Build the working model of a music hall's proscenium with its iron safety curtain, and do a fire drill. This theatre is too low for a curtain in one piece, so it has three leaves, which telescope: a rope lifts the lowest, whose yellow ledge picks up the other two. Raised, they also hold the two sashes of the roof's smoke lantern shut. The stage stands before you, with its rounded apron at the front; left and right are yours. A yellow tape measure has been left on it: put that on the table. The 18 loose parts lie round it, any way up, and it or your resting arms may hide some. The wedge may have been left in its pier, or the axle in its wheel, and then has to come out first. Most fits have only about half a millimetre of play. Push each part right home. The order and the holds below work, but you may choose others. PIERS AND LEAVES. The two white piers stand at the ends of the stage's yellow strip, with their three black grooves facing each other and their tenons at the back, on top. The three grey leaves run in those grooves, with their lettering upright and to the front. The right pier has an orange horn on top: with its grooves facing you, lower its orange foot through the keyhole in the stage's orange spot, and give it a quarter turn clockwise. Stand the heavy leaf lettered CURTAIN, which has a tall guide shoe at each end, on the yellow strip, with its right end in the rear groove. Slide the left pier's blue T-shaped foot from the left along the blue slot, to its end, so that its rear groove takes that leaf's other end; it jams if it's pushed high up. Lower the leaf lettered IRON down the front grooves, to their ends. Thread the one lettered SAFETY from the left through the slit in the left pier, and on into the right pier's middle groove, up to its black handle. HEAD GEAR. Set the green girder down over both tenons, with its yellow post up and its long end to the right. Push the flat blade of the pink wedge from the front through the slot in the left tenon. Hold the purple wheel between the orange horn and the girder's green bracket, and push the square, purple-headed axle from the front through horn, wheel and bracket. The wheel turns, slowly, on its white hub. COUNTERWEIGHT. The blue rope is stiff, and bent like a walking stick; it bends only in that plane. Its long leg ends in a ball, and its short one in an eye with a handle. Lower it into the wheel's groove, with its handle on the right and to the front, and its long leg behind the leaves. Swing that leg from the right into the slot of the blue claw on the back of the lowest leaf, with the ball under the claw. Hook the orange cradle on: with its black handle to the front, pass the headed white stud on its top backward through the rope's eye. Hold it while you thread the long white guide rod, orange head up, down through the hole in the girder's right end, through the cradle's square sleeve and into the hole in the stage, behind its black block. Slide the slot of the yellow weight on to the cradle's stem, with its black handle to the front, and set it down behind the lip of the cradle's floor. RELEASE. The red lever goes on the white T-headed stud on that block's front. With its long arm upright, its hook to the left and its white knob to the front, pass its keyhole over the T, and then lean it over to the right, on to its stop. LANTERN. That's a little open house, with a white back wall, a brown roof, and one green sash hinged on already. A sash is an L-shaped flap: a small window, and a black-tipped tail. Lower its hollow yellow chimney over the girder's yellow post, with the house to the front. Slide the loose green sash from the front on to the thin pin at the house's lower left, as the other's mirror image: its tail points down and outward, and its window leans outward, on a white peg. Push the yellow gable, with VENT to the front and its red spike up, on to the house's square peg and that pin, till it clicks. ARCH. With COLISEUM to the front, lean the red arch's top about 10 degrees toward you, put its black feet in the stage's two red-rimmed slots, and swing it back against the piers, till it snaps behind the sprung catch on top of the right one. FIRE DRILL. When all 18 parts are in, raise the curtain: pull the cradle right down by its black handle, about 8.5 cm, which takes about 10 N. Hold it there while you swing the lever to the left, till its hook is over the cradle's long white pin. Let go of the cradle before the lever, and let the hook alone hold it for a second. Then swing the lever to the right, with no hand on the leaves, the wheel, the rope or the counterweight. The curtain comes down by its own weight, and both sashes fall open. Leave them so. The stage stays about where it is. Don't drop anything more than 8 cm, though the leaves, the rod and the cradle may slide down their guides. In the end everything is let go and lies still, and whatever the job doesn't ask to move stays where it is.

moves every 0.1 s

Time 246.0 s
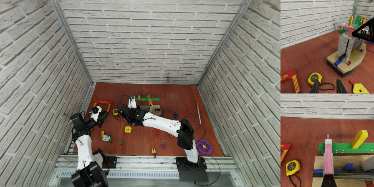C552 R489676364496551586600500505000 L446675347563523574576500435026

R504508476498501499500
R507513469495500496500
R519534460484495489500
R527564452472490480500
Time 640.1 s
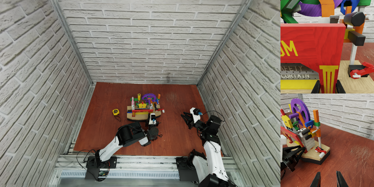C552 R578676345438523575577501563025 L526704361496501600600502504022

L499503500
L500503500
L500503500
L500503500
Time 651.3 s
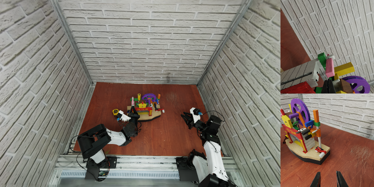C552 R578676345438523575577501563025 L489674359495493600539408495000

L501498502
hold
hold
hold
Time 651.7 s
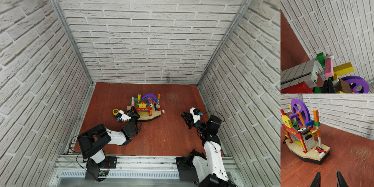C552 R578676345438523575577501563025 L490674360496493600539408495000

hold
L499499503
L499499506
L500499506
L501500505
L501501504
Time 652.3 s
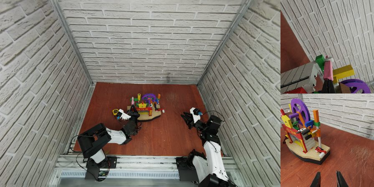C552 R578676345438523575577501563025 L489673361495492600538408495000

L500500505
L500500505
L501500504
L502501503
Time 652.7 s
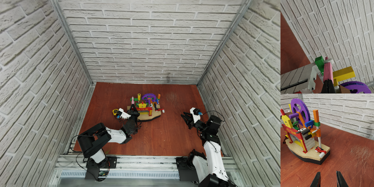C552 R578676345438523575577501563025 L489673363495492600538408495000

L501501504
L500501504
L500501504
L500502502
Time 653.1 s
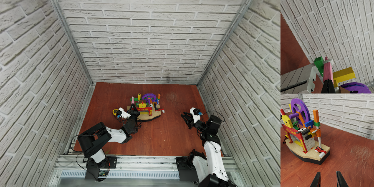C552 R578676345438523575577501563025 L489673364496492600538408494000

L500502501
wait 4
R496511499496494495500 L497503491499497501500
R492523497492488489500 L494505480499495501500
R489526499490481486526 L498514473494494509500
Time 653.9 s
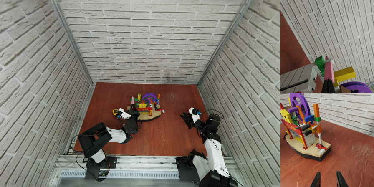C552 R578679345437527573576500565025 L489673363495493600538408495000

R485524498490475485526 L499523468490494516500
R483520499491468486513 L508524471485495529514
R480517499492463487500 L515523474482495539509
R479513503495458492500 L524514479482496545506
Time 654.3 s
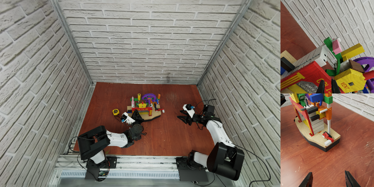C552 R575687351424547545552502585050 L497680354495506600561421507010

R478512503496456496500 L531506483483498548500
R479513509498458501500 L531502486485499550500
R478511513500461505500 L529504488485500551500
R477513517502468507500 L529507491486501552500
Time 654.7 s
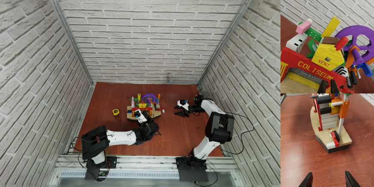C552 R571694362414550512514501599050 L513678352495517598586451513008

R477514520502475508500 L528505492487502550500
R476514515500484507500 L527501495490503545500
R475512511498491506500 L527498497492503540500
R476507500495496505500 L526495502494503531500
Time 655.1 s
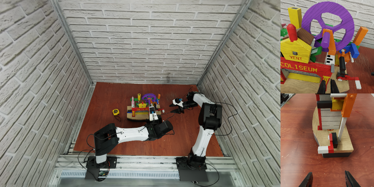C552 R565701369412548498496497600050 L526677353492526596598486512008

R478503496495498505500 L527493506496503524500
R485500496495500505500 L520493511499502515500
R490500495494501505500 L515495516501501507500
R494499494493502504500 L505499516502500504500
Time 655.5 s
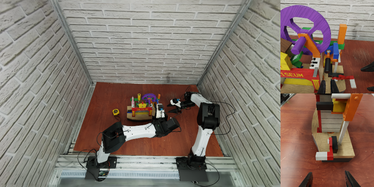C552 R561702369412548497494496600050 L534676355492528596600499509008

R494498494493501504500 L499500519502498502500
R494498493493501504500 L499497512503498500500
R494497493493501504500 L501497505
R495498493493501504500 L503496500
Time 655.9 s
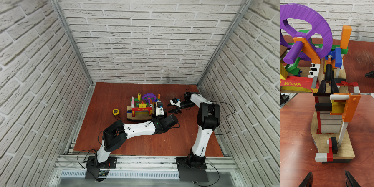C552 R561702369411546497495497600050 L533677361490528596599500511008

R496499493494500503500 L502496499
R498500495496500502500 L502496498
R499501497 L501497498
R500502498 L500497498
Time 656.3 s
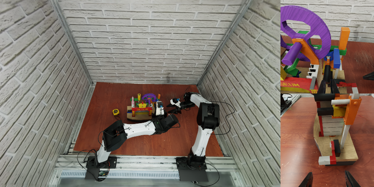C552 R560701368410544496496501600050 L534677361491527596599499510008

L499498499
L498499499
L497500499
L497500500
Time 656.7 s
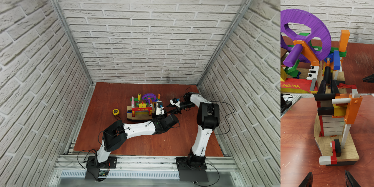C552 R560702368410544495496502600050 L534676361490526596599499511008

L498501499
L499502499
L499502499
L500502499
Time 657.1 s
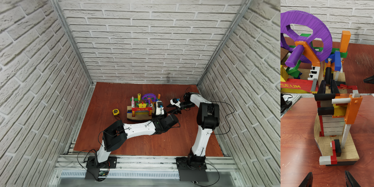C552 R560702367410544495496502600050 L533676361489525596599499512008

L500502499
L500502499
hold
R491504501 L499503504
R483508501 L498504508
R478509501 L498505513
R477507504 L499505515
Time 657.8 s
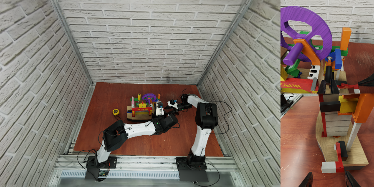C552 R555706365411544492493505600050 L533677362489525596599501512008

R483502507504502500500 L499504515
R487498509505503500500 L500504513
R492492509505503501500 L503505508
R496488510505502501500 L504506506499502498500
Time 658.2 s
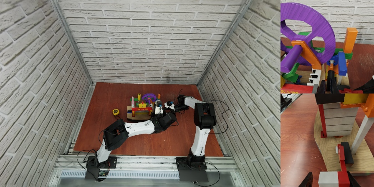C552 R551710365411545492494506600050 L532679364487524596599501513008

R498485509506502501500 L504509505
R499484508506502501500 L503512504
R499484507505501501495 L502517504
R499484506505501501495 L502523504498502500500
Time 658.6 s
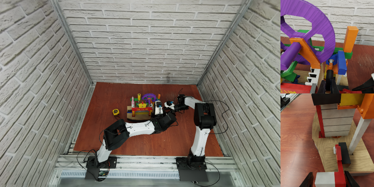C552 R551710366411545493495505600047 L532679364488523597599498513008

R499485505504501501495 L502527504497503501500
R499489504504501501495 L503532503496503502500
R499494503502500501495 L503537503495504503500
R500499502501500501495 L503540503495504504500
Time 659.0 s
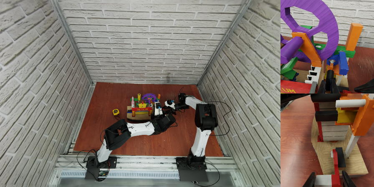C552 R550706367410544496496501600040 L532682365486520597599495515008

R500501501500500500495 L503542503494504504500
R500501501500500500495 L504543503493504505500
R500502501500500500495 L504542503493505505500
R500502501500500500495 L503541503493505504500
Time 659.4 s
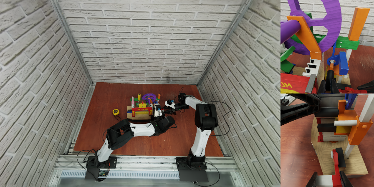C552 R550706367410544496496501600034 L532686365485519597599495516008

R500502501500500500495 L503543503493505504500
R500501501500500500495 L504545503492506505500
R500501501500500500495 L504546503492506505500
R500501501500500500508 L504546503491507505500
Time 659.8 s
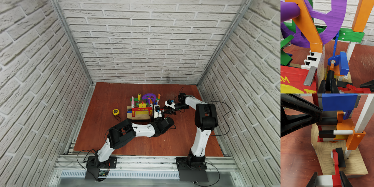C552 R550706367410544496496501600033 L532690365485518597598494517008

L504545503491507505500
L504544503491507505500
L504544503491507505500
L504546503491507506500
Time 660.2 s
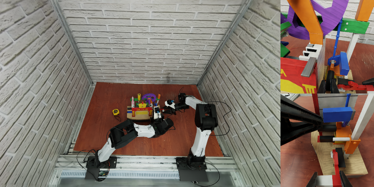C552 R550706367410544496496501600033 L532694365485518597598493517008

L504547503491507506500
L504549503490507506500
L504549503490508506500
L504549503490508506500
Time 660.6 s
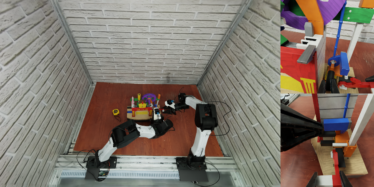C552 R550706367410544496496501600033 L532698365484517597598493518008

L504548503490508506500
L504548503489508506500
L504546503489508506500
L504544503489508506500
